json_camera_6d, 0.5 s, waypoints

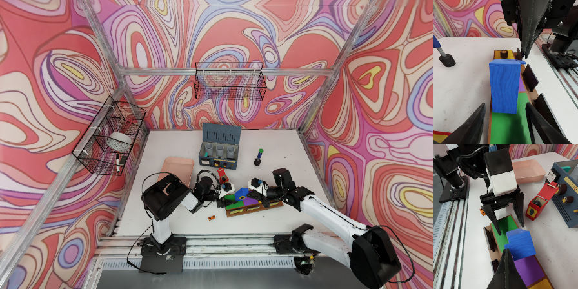R 157 246 787, -82 25 52, 22 -70 68, 0. L 89 267 846, 95 12 30, 10 77 -63, 56. Camera 886, 0 -64 -77
{"right": {"position": [0.157, 0.246, 0.787], "rotation": [-0.531, -0.666, -0.524, 0.216, -0.704, 0.676], "gripper": 0.000}, "left": {"position": [0.089, 0.267, 0.846], "rotation": [0.308, -0.631, -0.712, 0.105, 0.766, -0.634], "gripper": 0.056}}

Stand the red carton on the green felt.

{"right": {"position": [0.154, 0.221, 0.764], "rotation": [-0.476, -0.630, -0.614, 0.166, -0.749, 0.641], "gripper": 0.000}, "left": {"position": [0.012, 0.236, 0.861], "rotation": [0.278, -0.657, -0.701, 0.318, 0.751, -0.579], "gripper": 0.057}}
